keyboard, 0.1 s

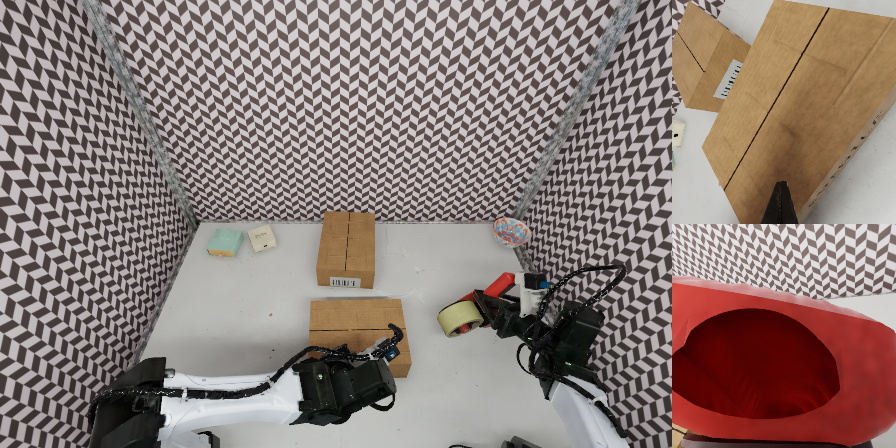R 347 665 403, -39 29 87, 90 31 30, 34. L 23 716 293, 18 67 72, 51 56 -65, 0. Camera 856, -1 72 70, 100 1 0

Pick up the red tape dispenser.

R> d2 f7 w1 x34
